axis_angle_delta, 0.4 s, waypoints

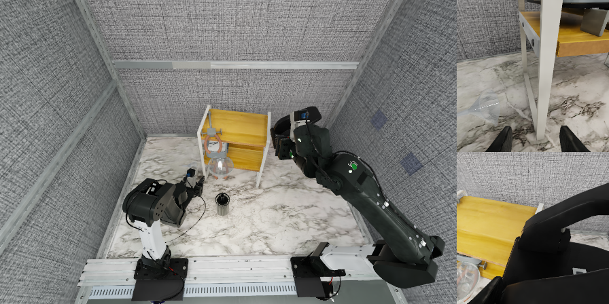R 307 -145 436, 93 8 -37, 9 -100 0, 59. L 377 186 92, 92 -35 -19, -35 -94 1, 45. Camera -135 58 882, 65 -2 -76, -1 -100 1

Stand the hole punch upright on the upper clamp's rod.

right position: -0.1 0.0 0.1; rotation: 0.80 -0.56 -0.23 0.4; gripper: 1.9
left position: -0.2 0.2 0.5; rotation: -0.18 -0.96 0.21 1.7; gripper: 4.5
